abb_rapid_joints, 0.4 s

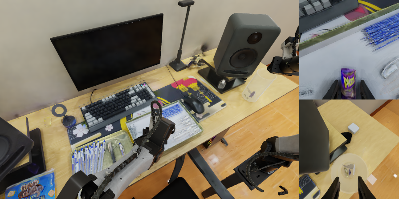R joints -47 75 61 -32 -3 -3, 260 -666 213, 52 -48 -71, -67 -74 1, 31. L joints -63 140 101 -10 -24 -25, 336 -102 20, 64 -35 -69, -48 -88 0, 36. Camera 53 77 644, 56 -30 -77, -48 -88 0
T_ROB_R: MoveAbsJ [-47.1,74.7,60.7,-31.6,-2.9,-3.5], vmax, fine, tool0;
T_ROB_R: g_MoveTo 31.0;
T_ROB_L: MoveAbsJ [-62.7,140.4,101.2,-9.7,-24.0,-24.7], vmax, fine, tool0;
T_ROB_L: g_MoveTo 35.7;

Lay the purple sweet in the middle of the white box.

T_ROB_R: g_MoveTo 31.7;
T_ROB_L: MoveAbsJ [-62.7,138.3,102.4,-12.6,-24.4,-24.5], vmax, fine, tool0;
T_ROB_L: g_MoveTo 36.9;
